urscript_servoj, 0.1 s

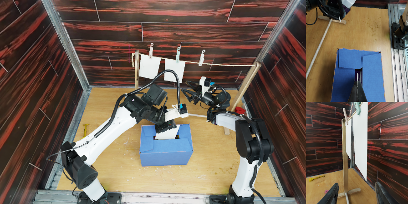R joints 11 115 69 69 -53 18, 482 -100 297, 43 87 24, 90 -44 0, 60. L joints -41 95 100 -60 28 33, 253 -28 287, 5 -68 -73, -100 -10 2, 1. Camera -101 53 893, 63 2 -78, 3 -100 0
servoj([0.1861, 2.0066, 1.1999, 1.2124, -0.9248, 0.3117]) # right
rq_move(89) # right
servoj([-0.7207, 1.6661, 1.7522, -1.0521, 0.4912, 0.5737]) # left
rq_move(252) # left

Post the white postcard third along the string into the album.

rq_move(88) # right
servoj([-0.7209, 1.6247, 1.7008, -1.0037, 0.5036, 0.5656]) # left
rq_move(255) # left
